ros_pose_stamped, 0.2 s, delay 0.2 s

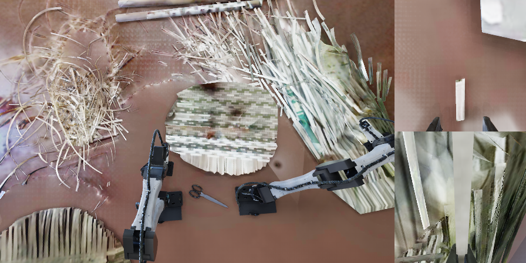R 194 -775 117, 20 -44 -87, 40 -78 49, 7. L 160 206 34, 14 -3 -99, -19 -98 0, 40. Camera 105 56 1088, 20 -2 -98, -7 -100 1
right_pose: {position: {x: 0.1941, y: -0.7755, z: 0.1174}, orientation: {x: 0.941, y: 0.224, z: 0.049, w: 0.247}}
right_gripper: {position: 0.0073}
left_pose: {position: {x: 0.1602, y: 0.2055, z: 0.0344}, orientation: {x: 0.993, y: -0.096, z: 0.071, w: 0.006}}
left_gripper: {position: 0.0396}

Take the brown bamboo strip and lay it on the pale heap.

right_pose: {position: {x: 0.1944, y: -0.7983, z: 0.0869}, orientation: {x: 0.940, y: 0.211, z: 0.056, w: 0.261}}
right_gripper: {position: 0.0000}
left_pose: {position: {x: 0.1604, y: 0.2058, z: 0.0345}, orientation: {x: 0.993, y: -0.095, z: 0.071, w: 0.005}}
left_gripper: {position: 0.0397}
